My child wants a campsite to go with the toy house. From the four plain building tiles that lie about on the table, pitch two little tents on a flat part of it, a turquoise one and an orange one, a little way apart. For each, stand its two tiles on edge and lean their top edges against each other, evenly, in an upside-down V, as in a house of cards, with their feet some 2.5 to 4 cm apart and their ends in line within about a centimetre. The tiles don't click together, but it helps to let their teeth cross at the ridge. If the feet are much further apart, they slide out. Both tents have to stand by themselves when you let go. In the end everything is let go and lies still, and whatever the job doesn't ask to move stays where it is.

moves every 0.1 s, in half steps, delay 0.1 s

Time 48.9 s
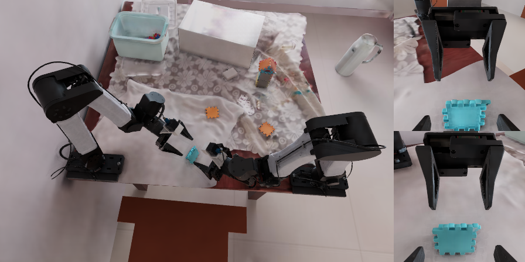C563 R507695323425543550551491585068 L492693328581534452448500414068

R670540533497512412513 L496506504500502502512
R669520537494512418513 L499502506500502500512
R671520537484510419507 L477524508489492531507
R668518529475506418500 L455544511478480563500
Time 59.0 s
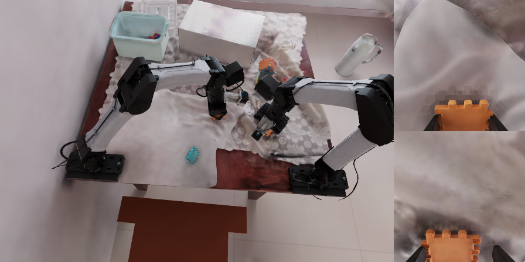C563 R568705355496600500425497566065 L523702368521598494501494400050

R507468489 L519364506512524384494
R509464489496500496500 L507370505514524382504
R504458498500502498500 L504374498516524380500
R491454513506502503500 L493384495516524384500
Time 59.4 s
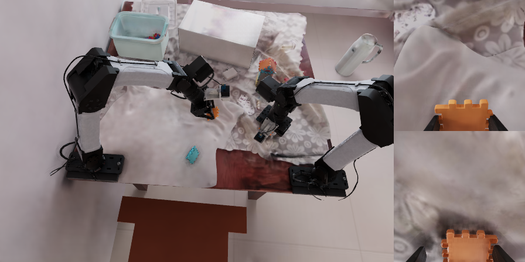C563 R571704350500600494425504566065 L516691363560579488492492401050

R483452526511502507500 L483388492518522387500
R477458533515502509516 L479404496518518400500
R475466535515502510516 L476418499517514410500
R481478530513502509509 L476456500511508436500
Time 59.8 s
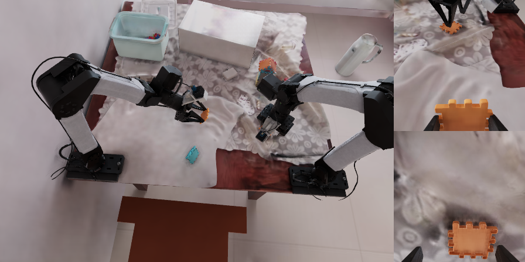C563 R571701350500600494425504566075 L508687358586547482483495402050

R483484526511502507500 L472492499506504457500
R483486526511502507500 L482504504505502473500
R484488524511502505500 L491506509504500483500
R484488524511502505500 L502486518509498485500
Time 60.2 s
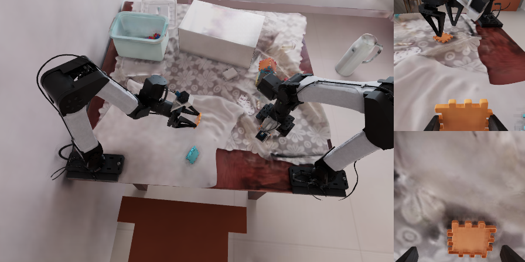C563 R571701350500600494425504566080 L502689354592533478479494402050

R484488524511502505500 L506478521510498485500
R484488524511502505500 L506484521511496489500
R484488524511502505500 L504488522509496491500
R484488524509502505500 L502492520507496493500
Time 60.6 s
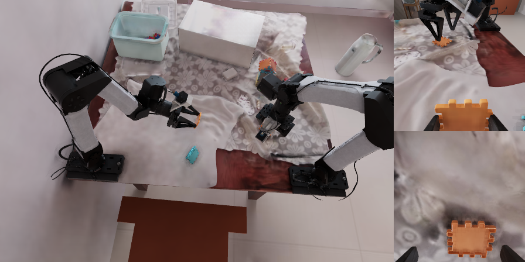C563 R571701350500600495425504566080 L502688354593530478478496403050

R486488522509500505500 L502492520507496493500
R490490519506500503500 L502494518508496495500
R495494511 L503494512506496495500
R500498504 L503494508
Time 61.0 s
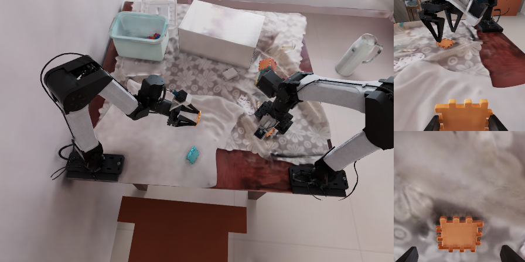C563 R569699353498600498425500566080 L502687356594528479479498402050

L503498506
L500500504
L500504504
L500504502
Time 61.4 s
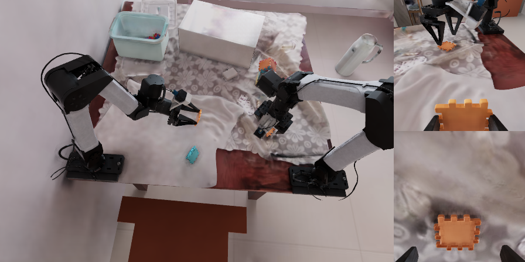C563 R569699353498600498425500566080 L502687356594527480479500402050

L500504502
hold
hold
hold
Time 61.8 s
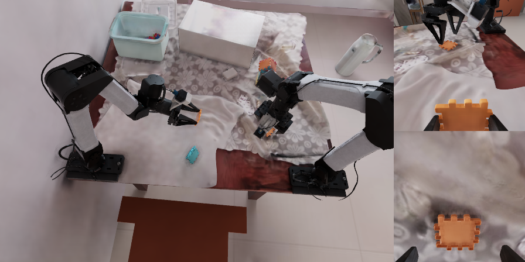C563 R569699353498600498425500566080 L502687357594527481480500402050

hold
R496508504502500502500
R493518509505502506500
R493528509505502506494
R496538504502502504494
R505540491496500498488
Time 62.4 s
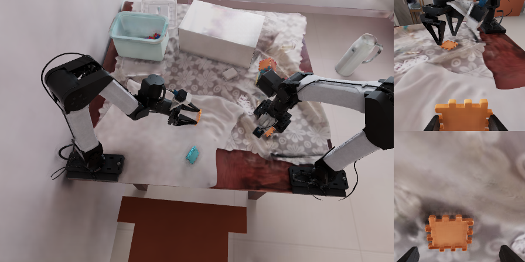C563 R568700355495600501425496566076 L502687357594527481481500402050

R512538483493500495490
R512532483493500495494
R510526485494500497500
R507520489496500496500
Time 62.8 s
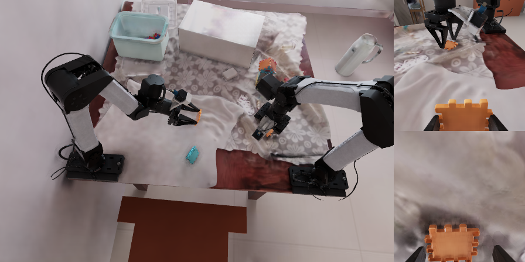C563 R568704354496600500425497566065 L502687357594527481481500402050

R507518491
R507516489496500496500
R509516489494502497500
R509516489494502497500
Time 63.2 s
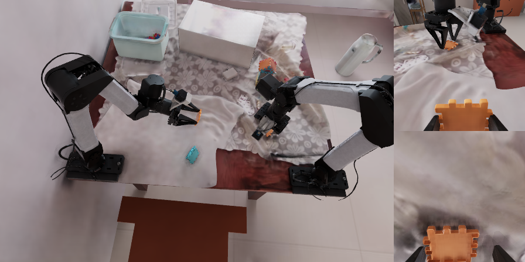C563 R568704354496600501425497566065 L502687357594527481481500402050

R509514489
R505508491
R502504498
R498500500
